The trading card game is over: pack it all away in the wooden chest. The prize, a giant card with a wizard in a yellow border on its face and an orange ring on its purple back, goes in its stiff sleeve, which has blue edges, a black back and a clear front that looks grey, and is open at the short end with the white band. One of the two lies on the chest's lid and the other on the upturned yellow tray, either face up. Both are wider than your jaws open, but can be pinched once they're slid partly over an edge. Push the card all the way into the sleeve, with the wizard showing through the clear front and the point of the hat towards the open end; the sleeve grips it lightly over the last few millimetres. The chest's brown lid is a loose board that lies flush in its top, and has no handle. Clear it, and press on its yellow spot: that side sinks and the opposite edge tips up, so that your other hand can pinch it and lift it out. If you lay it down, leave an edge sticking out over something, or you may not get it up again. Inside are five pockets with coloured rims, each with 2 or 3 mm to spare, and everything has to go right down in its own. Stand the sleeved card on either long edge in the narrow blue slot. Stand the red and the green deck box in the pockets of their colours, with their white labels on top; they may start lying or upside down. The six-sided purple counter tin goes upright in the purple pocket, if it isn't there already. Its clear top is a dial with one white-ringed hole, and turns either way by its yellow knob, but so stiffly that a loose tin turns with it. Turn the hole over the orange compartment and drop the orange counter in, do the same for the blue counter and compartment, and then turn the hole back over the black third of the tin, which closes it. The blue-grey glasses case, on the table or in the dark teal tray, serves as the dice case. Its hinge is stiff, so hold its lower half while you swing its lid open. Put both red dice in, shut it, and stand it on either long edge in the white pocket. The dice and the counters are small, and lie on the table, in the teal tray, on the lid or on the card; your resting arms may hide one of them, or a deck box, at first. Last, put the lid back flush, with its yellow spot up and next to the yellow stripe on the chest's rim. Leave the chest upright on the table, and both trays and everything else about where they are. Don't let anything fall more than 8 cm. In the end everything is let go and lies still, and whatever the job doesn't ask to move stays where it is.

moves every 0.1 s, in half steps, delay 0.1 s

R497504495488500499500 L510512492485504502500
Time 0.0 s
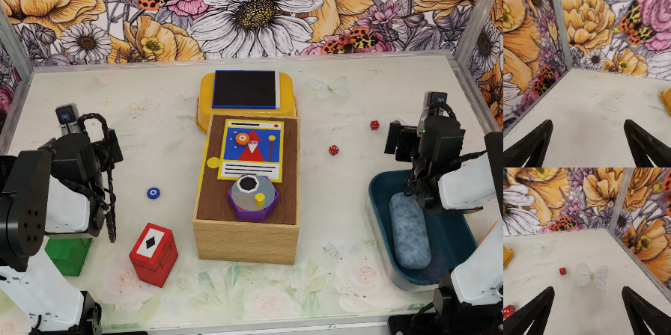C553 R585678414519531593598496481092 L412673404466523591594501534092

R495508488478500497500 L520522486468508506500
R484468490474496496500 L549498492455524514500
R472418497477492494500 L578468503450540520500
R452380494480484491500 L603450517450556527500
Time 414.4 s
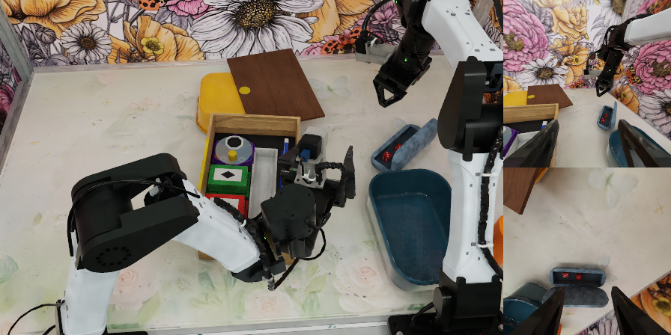C553 R571668432490597520564491577068 L531650377534492594592483465077

R434296510558480558500
R442290500558486564500
R464308479544500573500
R478328464532508580500
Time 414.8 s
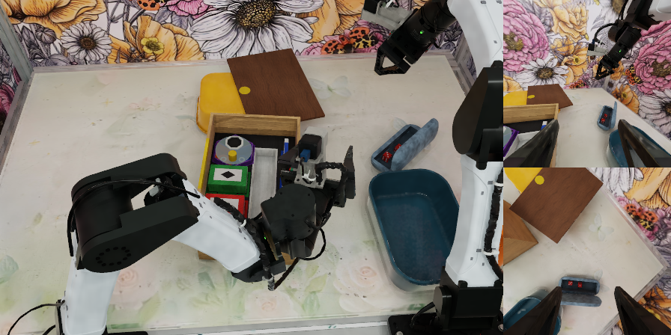C553 R566649434469588537563490577072 L531650377534492594592483465077

R499392452506520582500
R512444451487528579500
R517486455471534575500
R517500457466536570500
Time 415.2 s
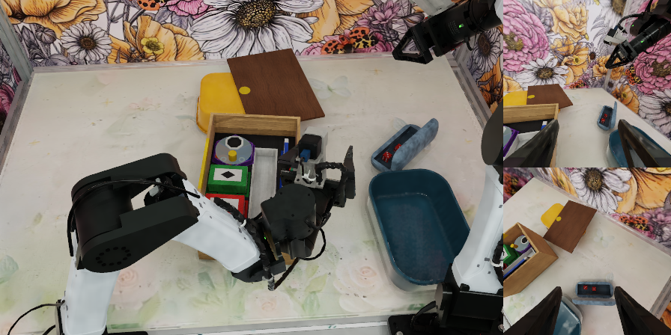C553 R573643426447574541576520562072 L531650377534492594592483465077

R515504456465538567500
R513502456467538566500
R512500460470540565500
R513500464471540565500
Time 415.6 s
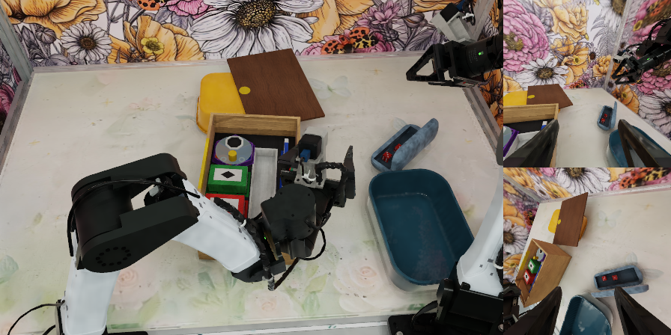C553 R580655418436568535577556531072 L531650377534492594592483465077

R514502468473540566500
R515504473475540566500
R516506477482538566500
R516508483487536563500
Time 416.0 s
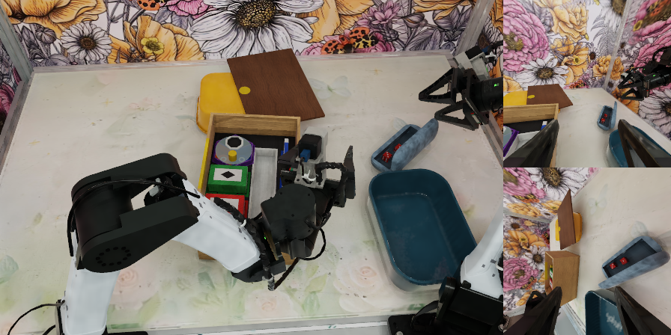C553 R585665411428559537563577501072 L531650377534492594592483465077

R516512492494532558500
R519518499499528553500
R519530505508524549500
R522542510513522547500
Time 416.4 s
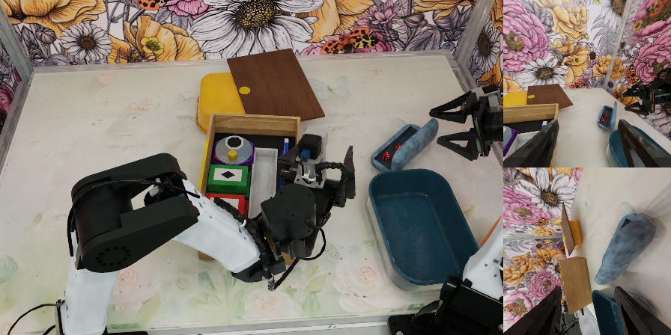C553 R590675407423544546538590478072 L531650377534492594592483465077

R518546511519518538500
R517546515525512531500
R509528513523508522500
R501514511518504517500
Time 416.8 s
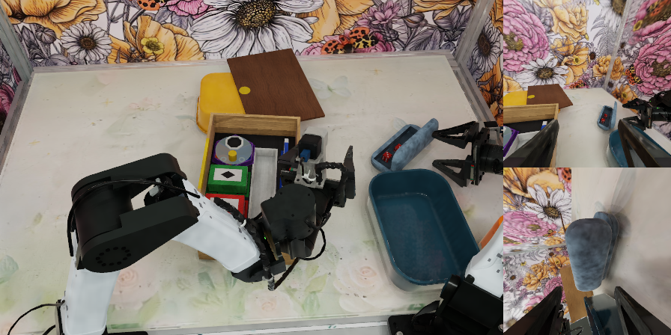C553 R593688405422534553523594474072 L531650377534492594592483465077

R498490510517500513500
R497474512518500509500
R497470512517498508500
R496466509517498508500
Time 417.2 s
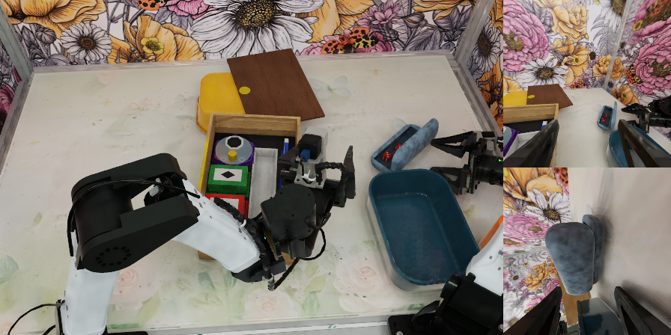C553 R593693405423531555521595476072 L531650377534492594592483465077

R496466509514498510500
R496466509514498510500
R496470507513498507500
R498474508511498505500
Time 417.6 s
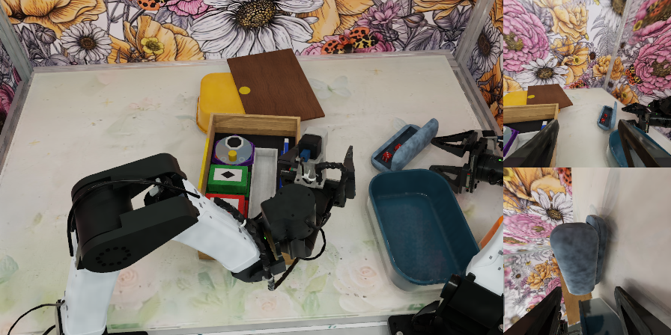C553 R593691405422528556518596478072 L531650377534492594592483465077

R499480506508500502500
R500486506
R499490504
R500492502
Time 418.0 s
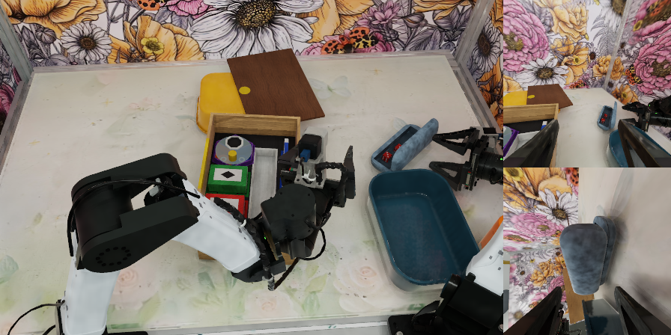C553 R593690406421524557517597481072 L531650377534492594592483465077

R500494500
R500496500
hold
hold
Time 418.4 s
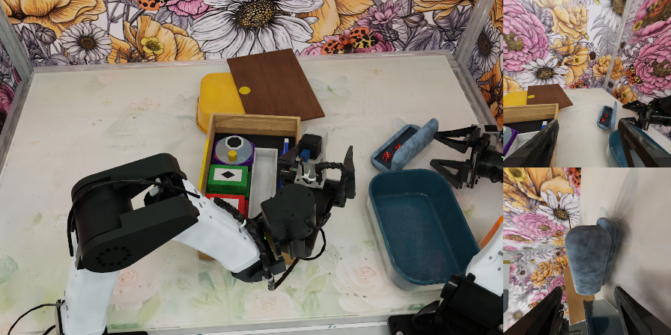C553 R593688407422524557517597482072 L531650377534492594592483465077

R499504498
R499504498
R499504498
R499504498
R499504498
hold
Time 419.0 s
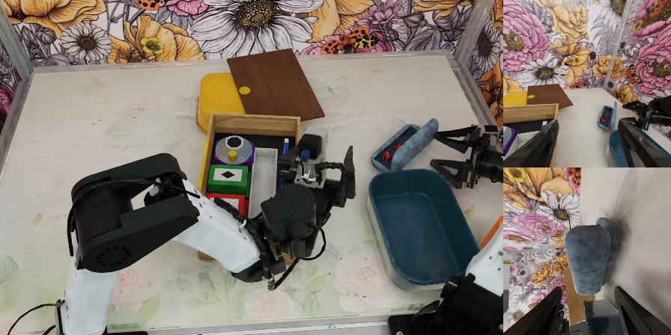C553 R593689407422524557517597482072 L531650377534492594592483465077

hold
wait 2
R500502508
R500502516502502499500
R494504523
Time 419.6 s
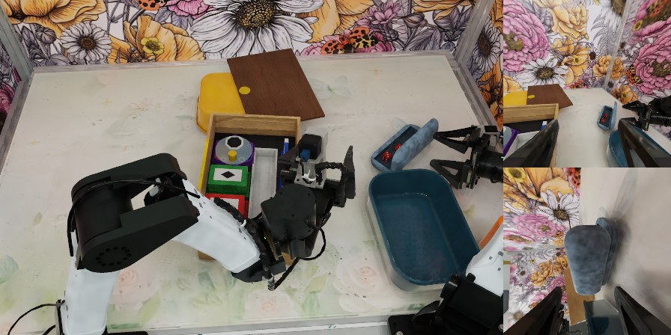C553 R593689407422524558517597482072 L531650377534492594592483465077

R485506527
R485504525
R486502521
R489502518
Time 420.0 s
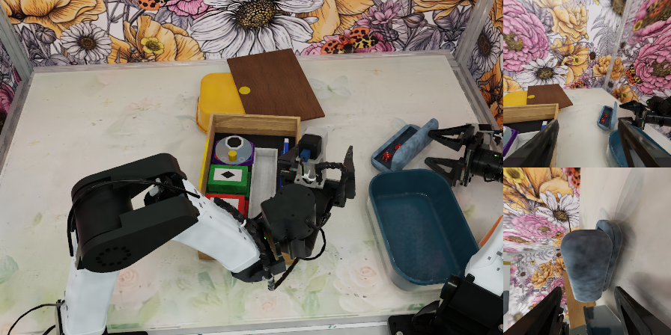C553 R591690409422524558516597482072 L531650377534492594592483465077

R488504516
R488506516
R489506512
R490508508501498496500
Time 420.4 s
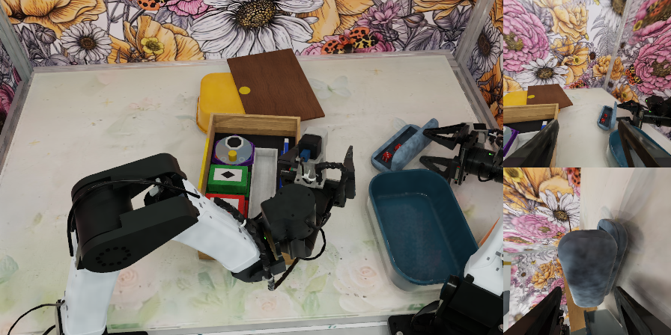C553 R588690410422523558515597482072 L531650377534492594592483465077

R490508506
R494506507
R496506507
R499506506
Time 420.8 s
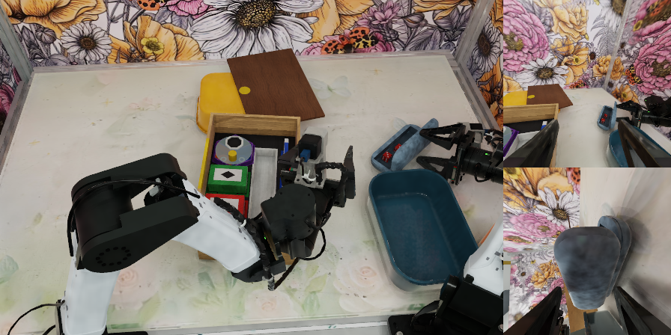C553 R587690410421523557515597482072 L531650377534492594592483465077

R499506506
R499506506
R499506504
R499506504
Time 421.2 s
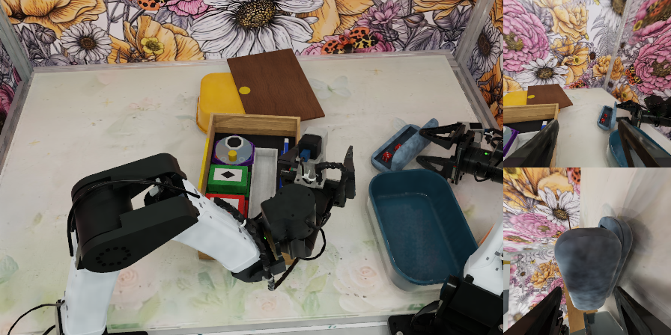C553 R587690411421523557516597482072 L531650377534492594592483465077

R501506502
R501504502
R500504500
hold
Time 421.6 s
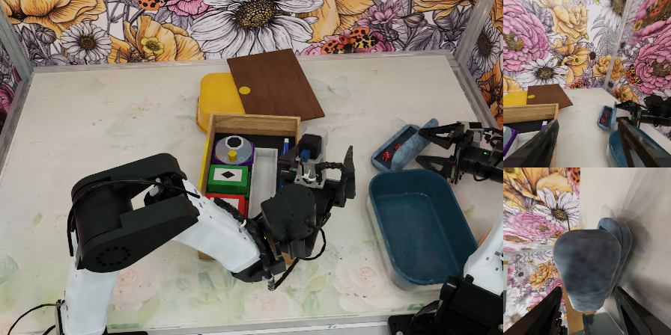C553 R587691411422524557517597482072 L531650377534492594592483465077

R500502500498500500460
R500502500498500500460
R500504500498500500460
R500504500498500500460
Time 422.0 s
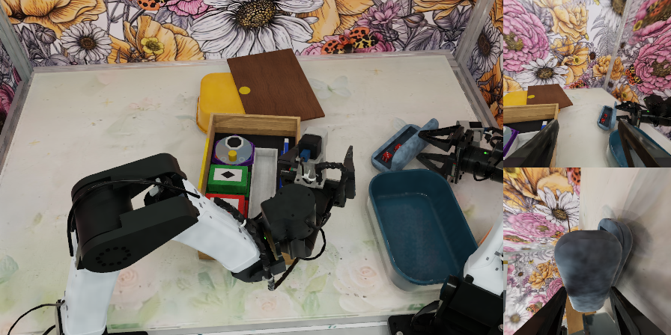C553 R587690411422524557517597483059 L531650377534492594592483465077

R500504500498500500460
R500504500
R500504500
hold
hold
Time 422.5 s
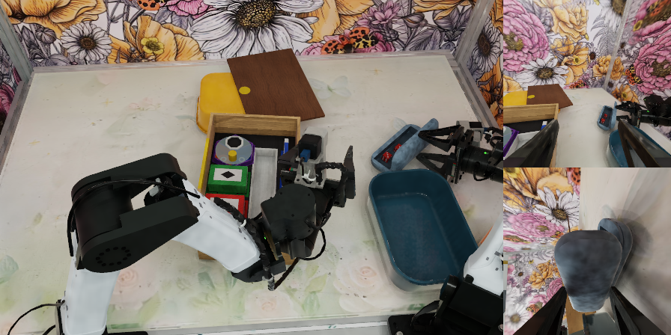C553 R587690411422524557517597483059 L531650377534492594592483465077

hold
hold
hold
hold
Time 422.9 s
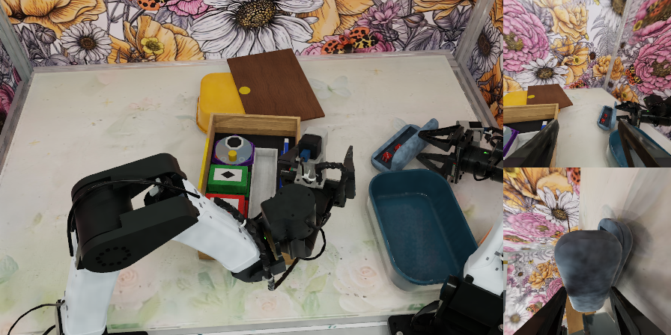C553 R587690411422524557517597483059 L531650377534492594592483465077

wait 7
R500512500497502497490
R498520501493502494490
R496532501484504488490
R491542502474504481490
R489544501464504470490
R490546498452506461490
R493548494445508455490
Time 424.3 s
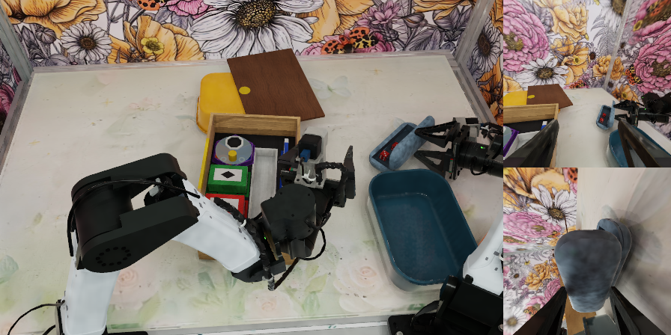C553 R585690414423533554524594477058 L531650377534492594592483465077

R497550489442508451490
R499552485440508450490
R502554482438510450490
R505554479438510450490
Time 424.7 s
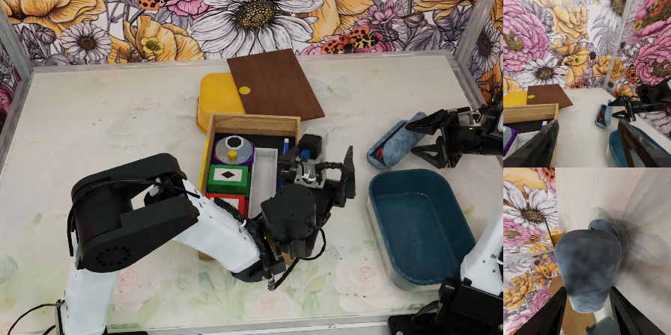C553 R583691416431556546541582461058 L531650377534492594592483465077

R508556475438510450490
R511556472438510450490
R512558470440510450490
R514558468440510452490
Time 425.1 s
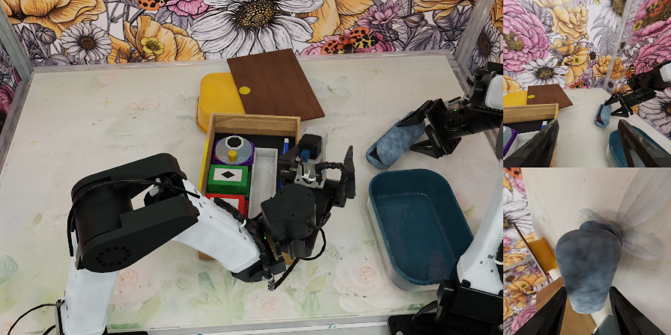C553 R581692418446578533557562445058 L531650377534492594592483465077

R515558467439510454490
R516558467443510457490
R516556467446510460490
R516556467451510465490
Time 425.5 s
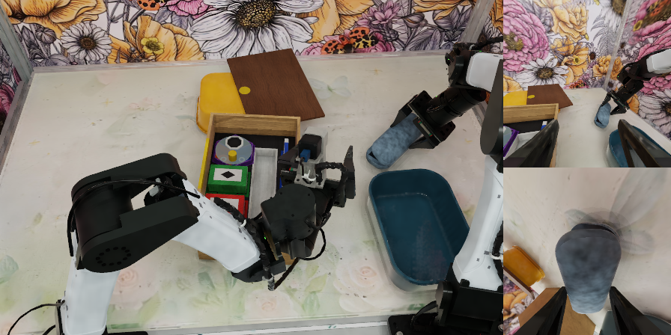C553 R580693419461590518566541437058 L531650377534492594592483465077

R519556466456510469490
R519554466460510471490
R519556464461510474490
R519556464461510474490
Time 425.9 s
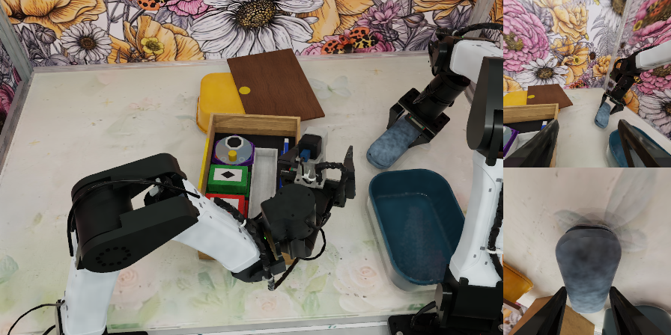C553 R580695419474596506570523432058 L531650377534492594592483465077

R519554466461510476490
R516550467463508476490
R517550465463508476490
R517552465463508476490
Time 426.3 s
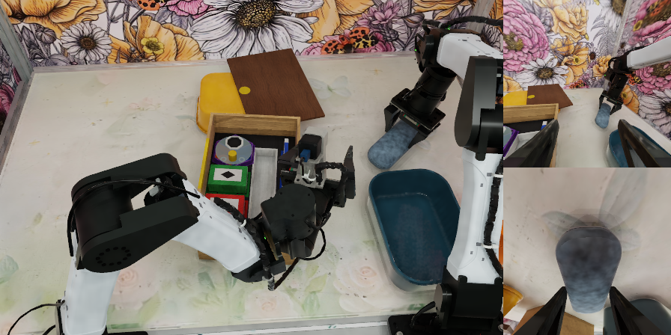C553 R580696420484599496571509430058 L531650377534492594592483465077

R519552466463508476490
R518552467466508477490
R518552467468508480490
R518548469476508488490
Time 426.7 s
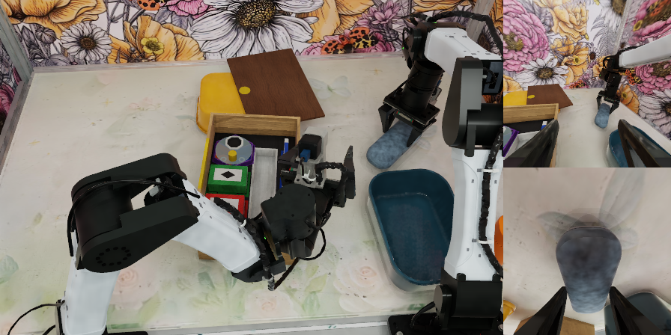C553 R579696420492599489571498430058 L531650377534492594592483465077

R517542471481508493490
R517530471491508502490
R515516471498506510490
R514510470498506510490
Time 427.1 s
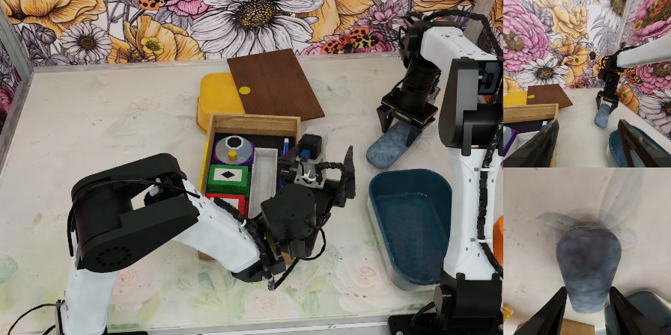C553 R579696420494599488571496430058 L531650377534492594592483465077

R514506468497506512490
R514506470494506509490
R514508470492506508490
R513508472488508505490
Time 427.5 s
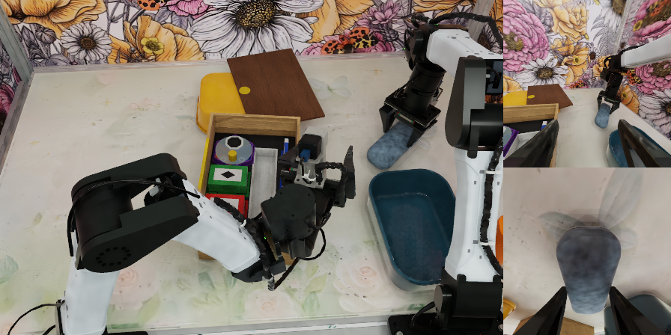C553 R579696420491599492572501430058 L531650377534492594592483465077

R513508472488508505490
R511508472489508503490
R513508472489508503490
R511508472489508503490
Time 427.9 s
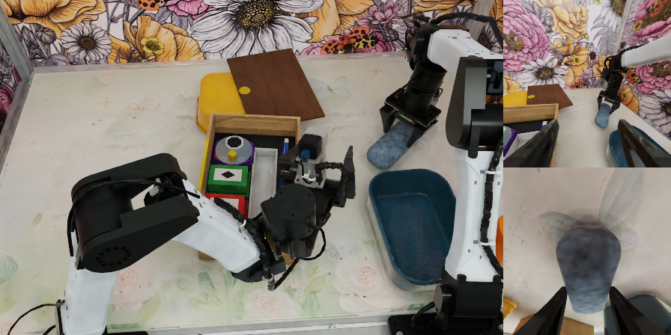C553 R580696420490599492572502430058 L531650377534492594592483465077

R511508472489508503490
R511508472489508503490
R511508472489508501490
R511508472489506501490
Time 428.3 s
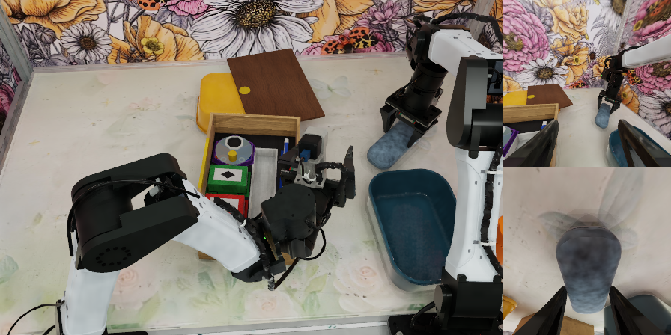C553 R580696420489599492571502430058 L531650377534492594592483465077

R511508472489506501490
R511508474487506501490
R511508474487506501490
R510506478492506500490
R506506485494504500490
R506506485494504500490
R504504491496502501490
R501502496498500500490
R500502498
R502502499500500500520
